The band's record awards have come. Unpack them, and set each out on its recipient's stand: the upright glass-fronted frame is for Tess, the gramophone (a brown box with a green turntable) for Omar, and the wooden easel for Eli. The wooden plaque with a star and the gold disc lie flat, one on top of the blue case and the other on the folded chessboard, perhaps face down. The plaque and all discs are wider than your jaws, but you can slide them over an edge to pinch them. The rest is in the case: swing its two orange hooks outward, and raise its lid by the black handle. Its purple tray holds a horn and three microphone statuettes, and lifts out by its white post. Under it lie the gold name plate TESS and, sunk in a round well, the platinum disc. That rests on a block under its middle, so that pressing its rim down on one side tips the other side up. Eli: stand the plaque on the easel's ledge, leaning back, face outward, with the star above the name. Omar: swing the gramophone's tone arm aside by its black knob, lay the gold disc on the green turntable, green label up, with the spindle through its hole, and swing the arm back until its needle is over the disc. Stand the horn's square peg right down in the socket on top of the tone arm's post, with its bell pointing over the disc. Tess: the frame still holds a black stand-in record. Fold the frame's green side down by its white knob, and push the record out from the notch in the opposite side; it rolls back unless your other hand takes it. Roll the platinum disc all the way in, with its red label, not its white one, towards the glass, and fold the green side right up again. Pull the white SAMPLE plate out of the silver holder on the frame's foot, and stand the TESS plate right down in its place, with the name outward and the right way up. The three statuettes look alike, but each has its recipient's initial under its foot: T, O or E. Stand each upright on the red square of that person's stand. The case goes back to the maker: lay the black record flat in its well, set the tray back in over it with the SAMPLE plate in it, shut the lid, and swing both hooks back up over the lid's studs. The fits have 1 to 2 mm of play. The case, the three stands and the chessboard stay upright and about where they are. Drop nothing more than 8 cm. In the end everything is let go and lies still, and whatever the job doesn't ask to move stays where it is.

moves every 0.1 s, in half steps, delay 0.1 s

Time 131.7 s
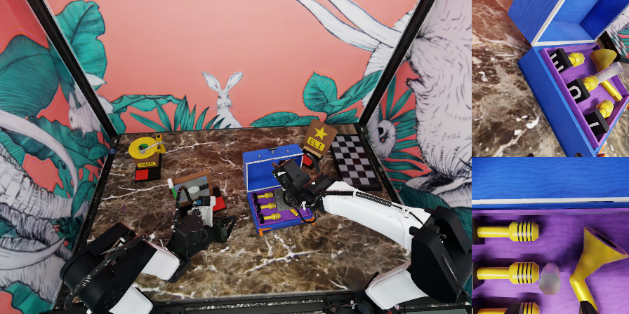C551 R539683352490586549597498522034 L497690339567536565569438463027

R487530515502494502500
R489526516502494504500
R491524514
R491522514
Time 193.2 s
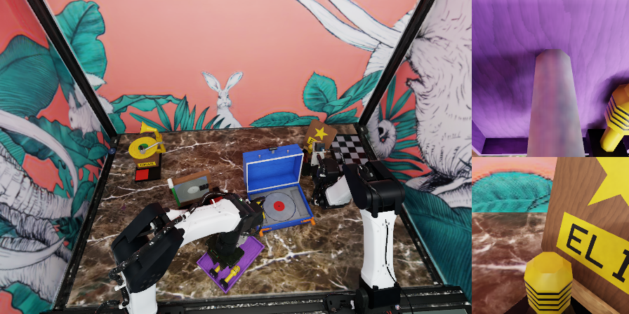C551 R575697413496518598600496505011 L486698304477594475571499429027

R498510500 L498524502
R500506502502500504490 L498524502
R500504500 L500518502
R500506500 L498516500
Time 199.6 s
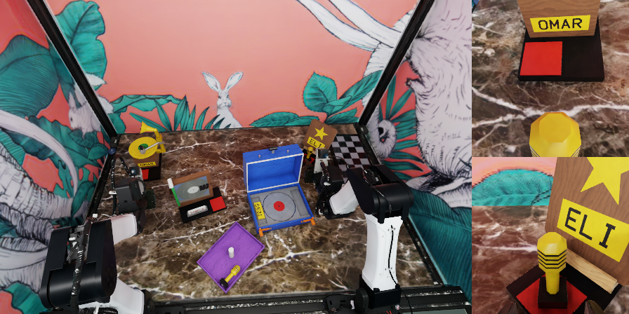C551 R575695403495518598600497506041 L415693369475558577597514520011

L442418620564476503491
L445424610560478503491
L456424584552482502491
L461424572548484502491
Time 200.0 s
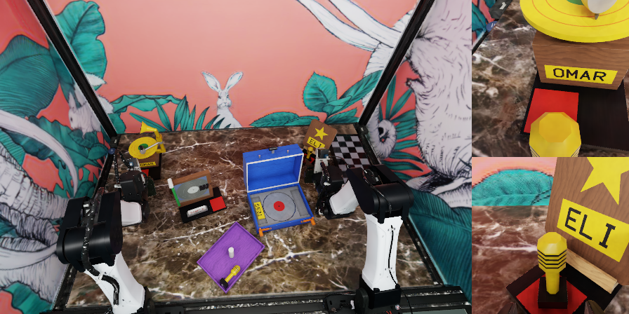C551 R575695403495518598600497506041 L410695383468547582595511530011

L463426566546484502491
L463430566544486502491
L467436555538488502491
L476442537532492501491
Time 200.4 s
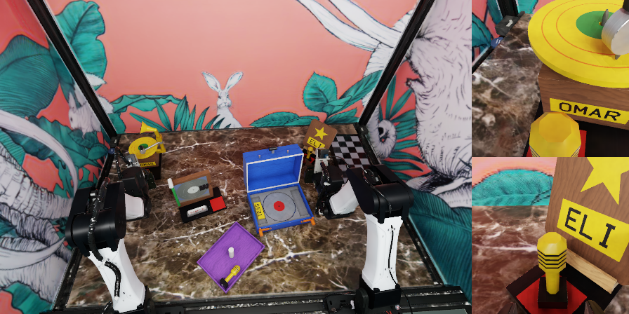C551 R575695403495518598600497506041 L407695391465540584593507536011

L483444527530494503491
L487448521526494503491
L489454520524496503491
L491456518522496503491
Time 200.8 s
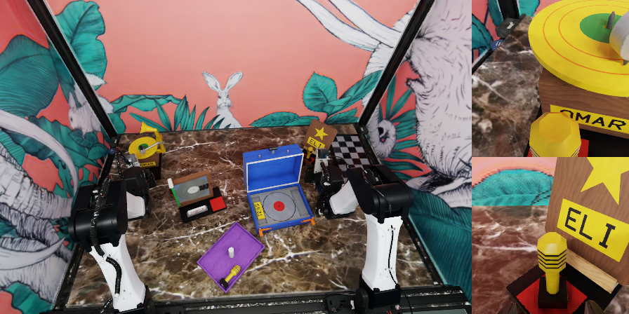C551 R575695403495518598600497506041 L406696392464539585593507537011

L491460518522496503491
L491460518522496503491
L489456518522496503491
L489450518522496503491
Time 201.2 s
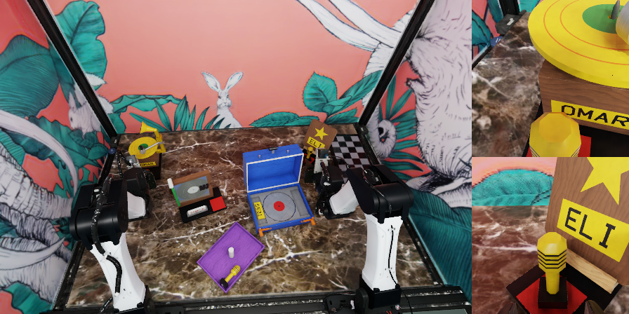C551 R575695403495518598600497506041 L406697392463539584593507537011

L489452516522496501491
L489452516522496501491
L489452516522496501491
L491454516520498503491
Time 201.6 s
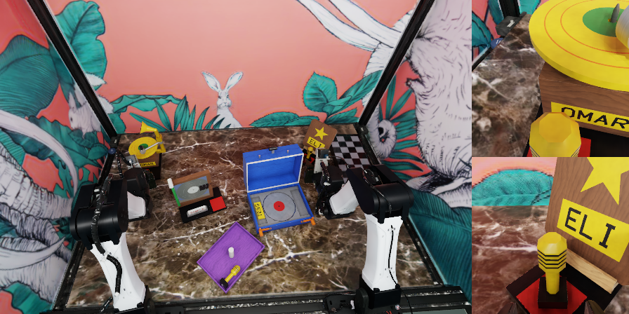C551 R575695403495518598600497506041 L406697392463538585593506537011

L493460514518498503491
L495468512514498503491
L498476508510500500491
L498486506
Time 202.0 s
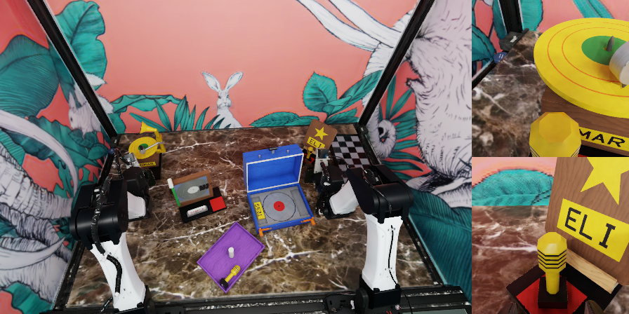C551 R575695403495518598600497506041 L405693394462532587592504539011

L500492504
L502496502
hold
hold
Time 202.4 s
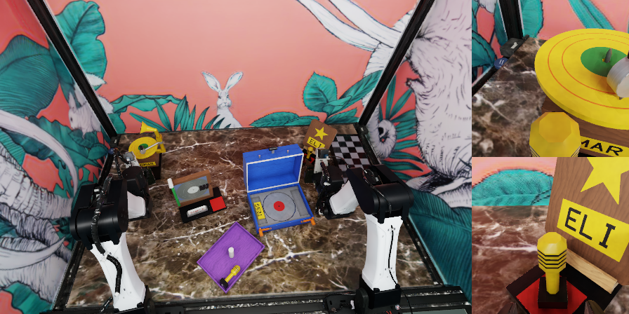C551 R575695403495518598600497506041 L405692394462530588592504539011

hold
L506510502500502502491
L510518504
L510520506502502504491
L506528502
L506528502
L504526500
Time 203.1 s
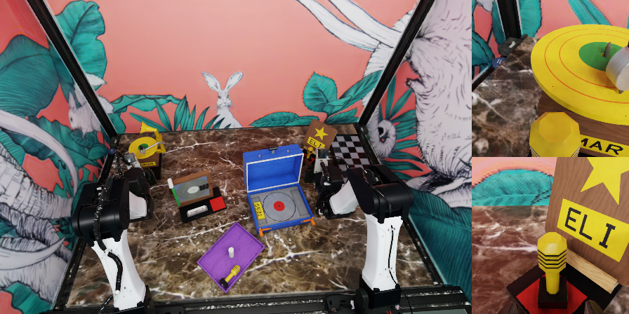C551 R575695403495518598600497506041 L405694395462529588592503539011

L504524500
L502524498496500502491
L500524498
L498520498
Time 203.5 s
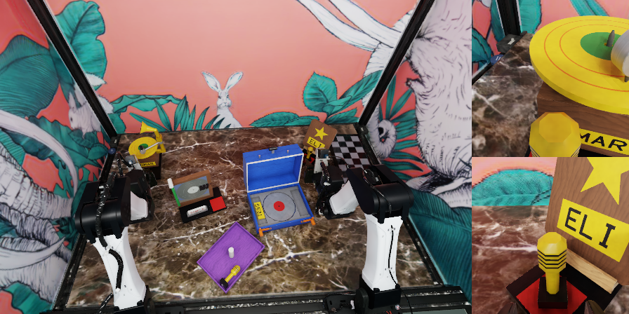C551 R575695403495518598600497506041 L405696395462528588592503539011

L500518498
L500516498
L502514498
L500514498
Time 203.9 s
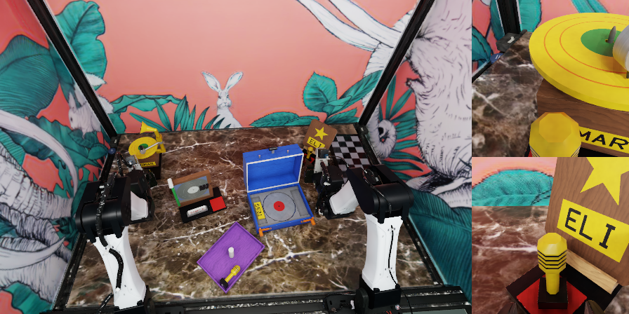C551 R575695403495518598600497506041 L405696395462529588592503539011

L502514498
L500512498
L500508498
hold
hold
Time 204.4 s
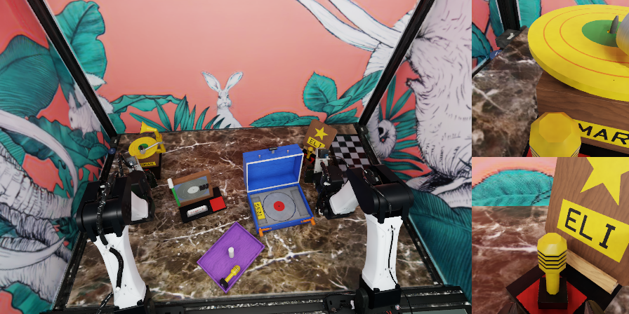C551 R575695403495518598600497506041 L405698395462529588592504538011

hold
L500502498500500500533
L500502498500500498533
L500502498498500498524
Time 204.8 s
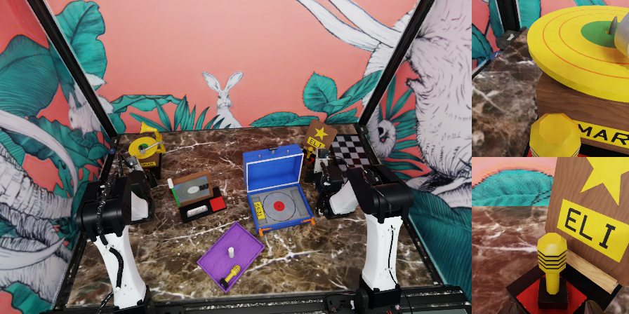C551 R575695403495518598600497506041 L405697395462529588592504538029

L500508498
L502508498
L502508498
L502508498
L507492482
